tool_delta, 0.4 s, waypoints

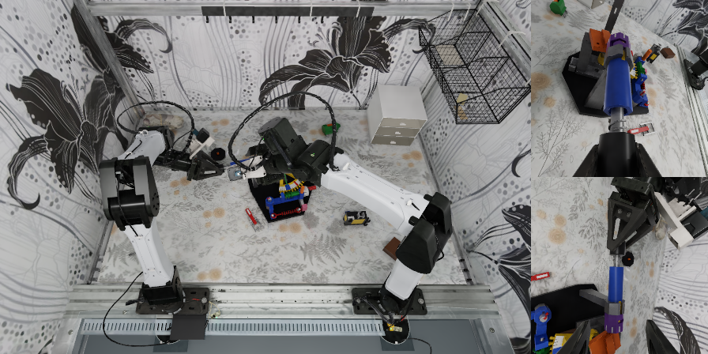R -40 653 436, -58 70 42, -22 -63 75, 49. L -155 757 485, 90 44 0, 21 -43 -88, 27. Camera 903, -1 86 52, 100 1 0

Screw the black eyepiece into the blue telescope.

R500500500500500500501 L506501511500500501473
